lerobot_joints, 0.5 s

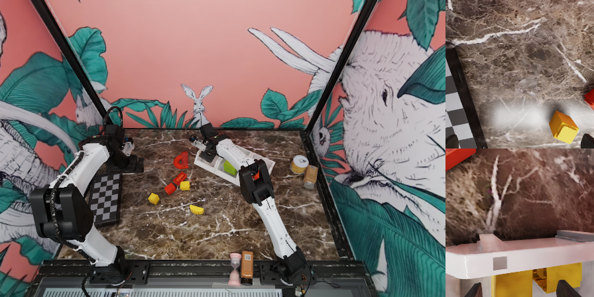R joints 31 146 130 -44 2 -32, 525 9 55, 43 23 -87, 82 -49 28, 55. L joints 3 96 82 -63 0 2, 358 324 152, 22 1 -98, 3 -100 0, 91. Camera -118 -61 887, 63 -1 -77, 0 -100 1
{"right_j1.pos": 31.3, "right_j2.pos": 145.8, "right_j3.pos": 130.2, "right_j4.pos": -44.5, "right_j5.pos": 1.6, "right_j6.pos": -32.3, "right_grip.pos": 60, "left_j1.pos": 3.4, "left_j2.pos": 96.4, "left_j3.pos": 82.3, "left_j4.pos": -62.6, "left_j5.pos": 0.0, "left_j6.pos": 1.8, "left_grip.pos": 100}

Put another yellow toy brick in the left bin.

{"right_j1.pos": 29.4, "right_j2.pos": 130.0, "right_j3.pos": 118.3, "right_j4.pos": -42.4, "right_j5.pos": 0.2, "right_j6.pos": -30.9, "right_grip.pos": 60, "left_j1.pos": 3.4, "left_j2.pos": 96.4, "left_j3.pos": 82.3, "left_j4.pos": -62.6, "left_j5.pos": 0.0, "left_j6.pos": 1.8, "left_grip.pos": 100}
